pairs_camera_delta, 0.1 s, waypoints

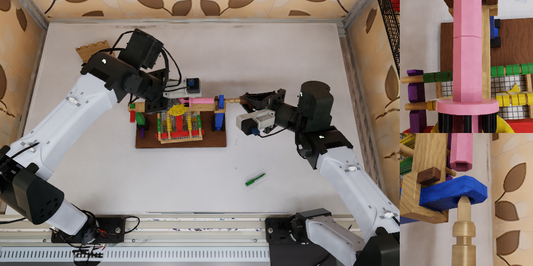R 124 -84 722, -74 -39 56, -2 -81 -59, 22. L -61 -87 722, 50 14 85, 1 98 -17, 16. Camera 856, 0 -33 -94

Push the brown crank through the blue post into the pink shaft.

R: position x=-10 y=-1 z=+4 rotation rx=-3.8 ry=+0.4 rz=+0.7 grip=-22 | L: position x=+0 y=+0 z=+0 rotation rx=-0.2 ry=+0.2 rz=+0.0 grip=-16
